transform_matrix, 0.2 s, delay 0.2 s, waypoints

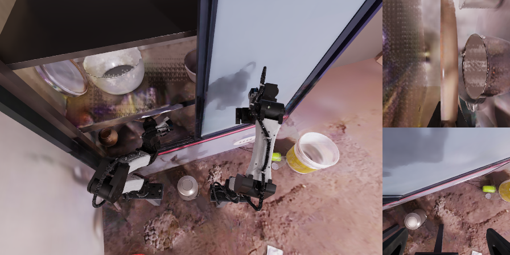R 272 -275 760, 49 -2 -87, -1 -100 1, 94. L 344 216 634, 94 33 -6, -4 -5 -100, 11. Camera -173 -33 1393, 52 2 -85, 3 -100 0
right matrix: 0.869 -0.007 0.494 0.272 0.000 -1.000 -0.015 -0.275 0.494 0.013 -0.869 0.760; gripper: 0.094
left matrix: 0.336 -0.044 0.941 0.344 -0.941 -0.053 0.334 0.216 0.036 -0.998 -0.059 0.634; gripper: 0.011

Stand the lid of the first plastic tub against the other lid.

right matrix: 0.869 -0.008 0.495 0.272 0.000 -1.000 -0.015 -0.275 0.495 0.013 -0.869 0.760
left matrix: 0.277 -0.121 0.953 0.286 -0.961 -0.021 0.277 0.208 -0.013 -0.992 -0.122 0.627; gripper: 0.000
